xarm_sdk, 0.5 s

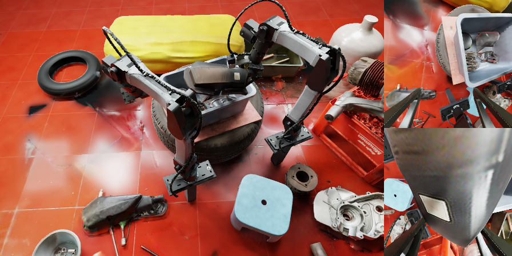R 245 -116 455, 5 28 -96, 96 -27 -4, 81. L 288 317 479, 35 -31 -89, -19 -95 25, 92. Camera -410 397 1207, 54 -21 -82, -39 -92 -1
right.set_servo_cartesian([244.8, -115.6, 455.0, -177.9, -16.5, 73.4])
right.set_gripper_position(743)
left.set_servo_cartesian([287.8, 316.6, 479.5, 164.0, -22.9, -5.0])
left.set_gripper_position(839)

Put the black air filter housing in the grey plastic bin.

right.set_servo_cartesian([304.4, -96.8, 412.7, -166.2, -14.4, 65.6])
right.set_gripper_position(375)
left.set_servo_cartesian([284.7, 316.7, 491.4, 165.1, -24.9, -5.0])
left.set_gripper_position(850)
